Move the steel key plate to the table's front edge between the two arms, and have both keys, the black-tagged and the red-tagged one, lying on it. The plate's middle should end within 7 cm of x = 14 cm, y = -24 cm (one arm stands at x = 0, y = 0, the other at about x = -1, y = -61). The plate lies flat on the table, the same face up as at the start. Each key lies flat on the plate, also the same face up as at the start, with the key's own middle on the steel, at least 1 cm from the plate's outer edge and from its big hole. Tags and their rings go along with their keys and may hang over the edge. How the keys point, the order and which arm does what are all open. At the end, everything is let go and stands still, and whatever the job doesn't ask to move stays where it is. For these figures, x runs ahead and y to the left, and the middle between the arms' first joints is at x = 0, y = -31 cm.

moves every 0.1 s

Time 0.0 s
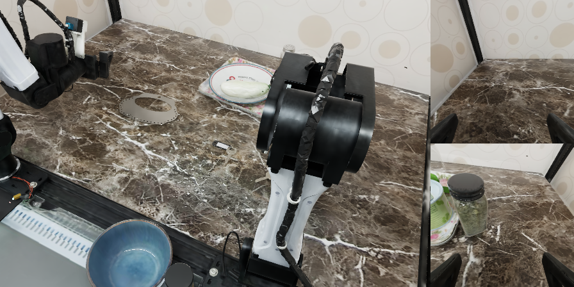C545 R563631389553542574584485448095 L418619456520513597597511479095

R494497499496500503500 L504500497496500501500
R487495499492499505500 L509500494492501501500
R477488498486499509500 L516498489487502502500
R468481499483499511500 L522497486483502503500
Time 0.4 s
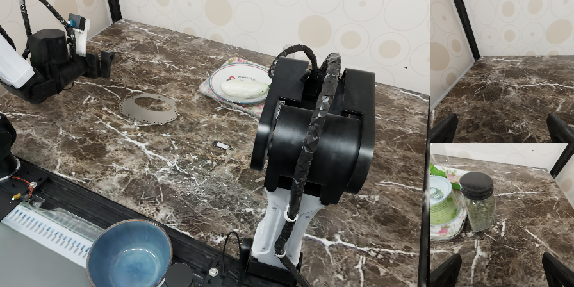C545 R559628390549549572586486451095 L422617454522518596596511476095

R461486494478500513485 L525504482479501505500
R458496485474501514485 L523515479476500507500
R468507479475502512492 L514522481478499507500
R468510476475503512487 L512525480478498508492
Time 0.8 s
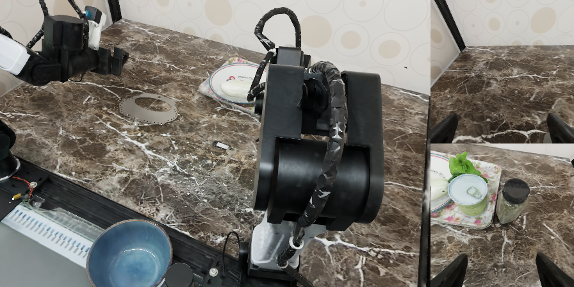C545 R546623391539566564590488457078 L431617449525536590595509470094

R465507476476503511487 L514521479479498507492
R468501483481502509493 L515512482483498505500
R466504484480502509488 L516511482484498504500
R466511481478503510488 L515518481482497505500
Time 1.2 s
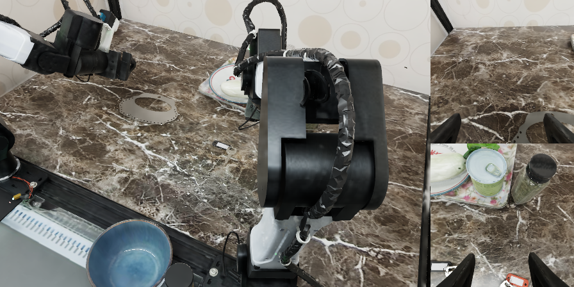C545 R535623389532579552591490460060 L438620443525551582594508467088

R469510483480502509493 L513518483484498505500
R466512484480502510487 L514520483484498505493
R465515483479502511487 L513521482483498505493
R468514486482501509493 L513517484485499504500
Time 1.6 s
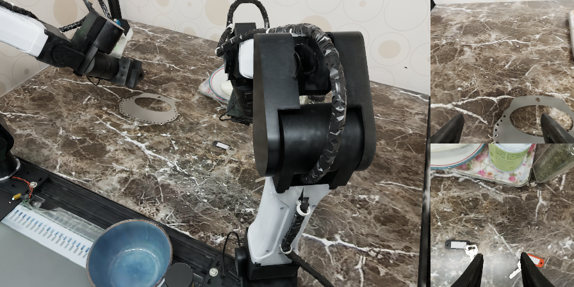C545 R524626388523590537592491463044 L444626438523564573593507465082

R468515486482501510487 L513516484484499504500
R472514486482501509487 L511515485485499503500
R472513488483501509493 L512515486485500503500
R480509489487501507500 L507512489489500502500
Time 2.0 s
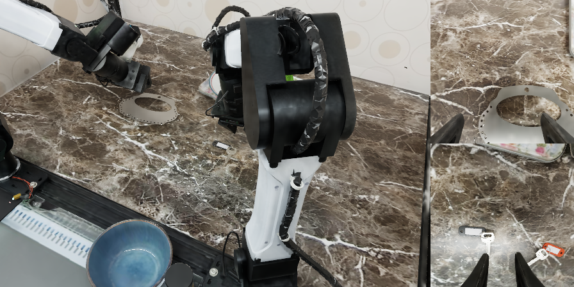C545 R516631386515596524593494465032 L448630435521574564593505464082

R483507488487501507500 L505510489488500503495
R485505489487501507500 L506508490489501503495
R485505491487500507500 L508507491488501502500
R486505491487499506500 L506507491489501502500
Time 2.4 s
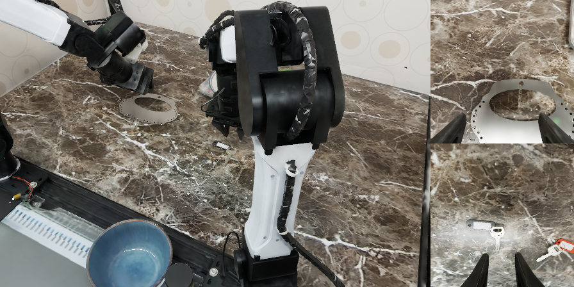C545 R512634386508599515594498465032 L451632433520580557593503463077

R488504489488499505500 L503506491491501502500
R489503490489499504500 L503506492491500503500
R489503489489499504500 L503505493491500503500
R489503490488499505500 L504505494491500503500
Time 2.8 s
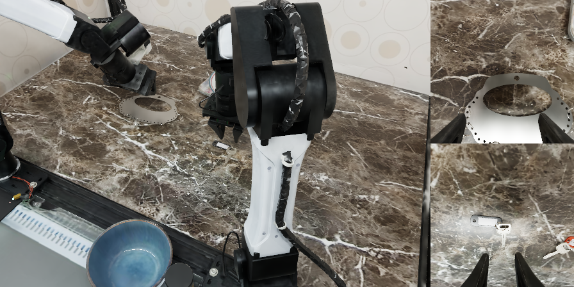C545 R509635386503600508594500466032 L452634432519584550592501462077

R490502490489499504500 L503505494492500502500
R493501490491499503500 L500504495494500502500
R496499490493499501500 L499503496496500502500
R497498490494500500500 L499501497497500501500
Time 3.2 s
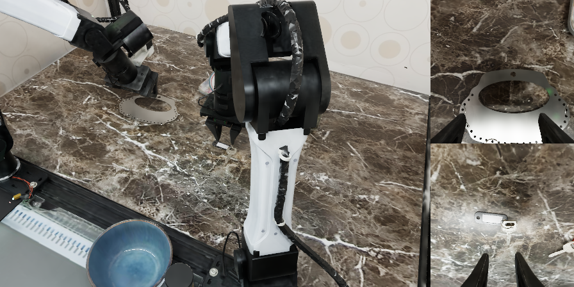C545 R507636385500600503594501466032 L453635431519586547592501461077

R498498492495500500500 L500500498
R498499492495500500500
R498499492496500500500
R498499492496500500500
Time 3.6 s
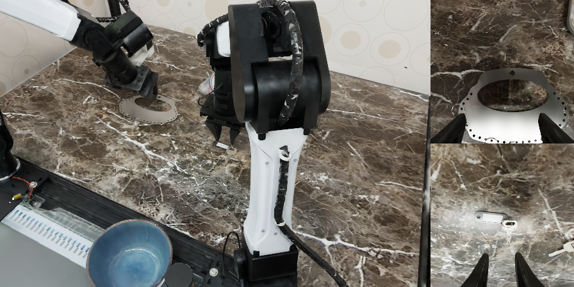C545 R507636385500600503594501466032 L453635430519587546592500461077

R499499493496500499500
R499499492496500499500
R499499492496500499500
R499499492496500499500
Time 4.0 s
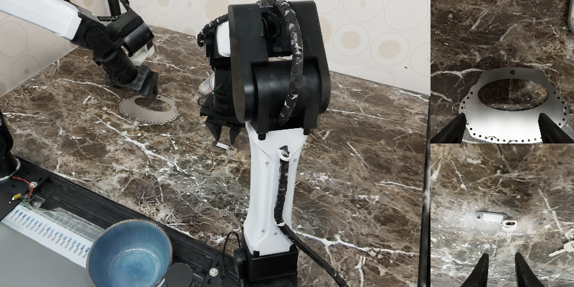C545 R507636385500600503594501466032 L453635430519587545592500461077

R499499492496500499500
R499499492496500499500
R499499493496500499500
R500499496497500500500
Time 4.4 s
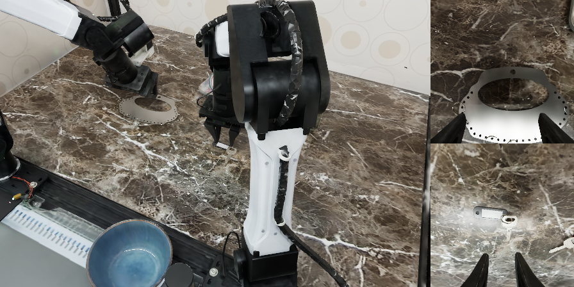C545 R506636383500600500594500466032 L453635430518588545592500461077

R500499498
hold
hold
hold
hold
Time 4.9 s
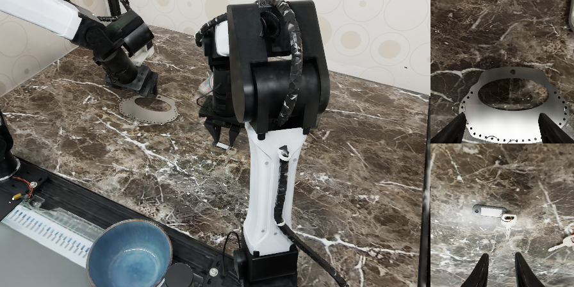C545 R506636383500600500594500466032 L453635430518588545592500461077

R503509498499502500500 L508506503
R505517495499503500500 L515513505
R505517495500503500500 L514512505
R504521494500504500500 L512513504501499499500
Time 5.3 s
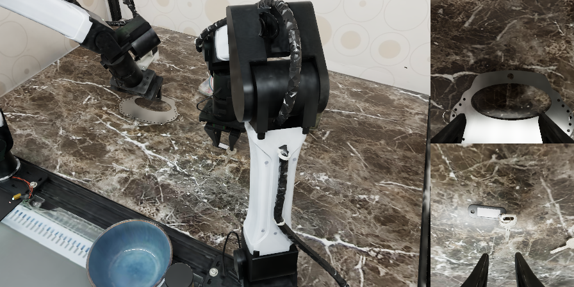C545 R507638382500600498594499465032 L455639431517589543592501462077

R504520497501505500500 L511511503
R504520499501505500500 L511511504
R504516499500504500500 L508509504
R504514500501503500500 L505507503
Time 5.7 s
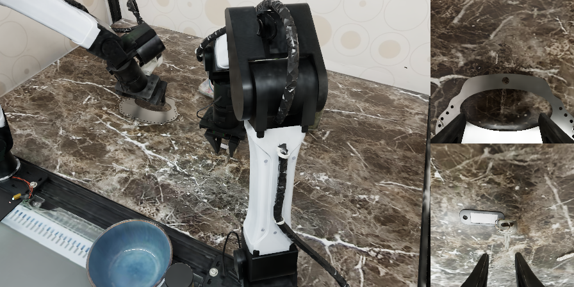C545 R507643381500600499593500462032 L457643432517588543593501462077

R504513500 L504506502
R504513498 L502508501
R504513498 L500511500
R504514498 L499513499
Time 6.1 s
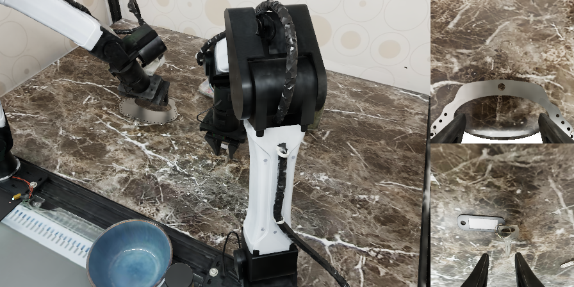C545 R507645382500600500592500462032 L459644433519588545593499462077

R504514498 L497514498
R504512498 L496512497
R504509498 L496509497
R504506497 L496506497
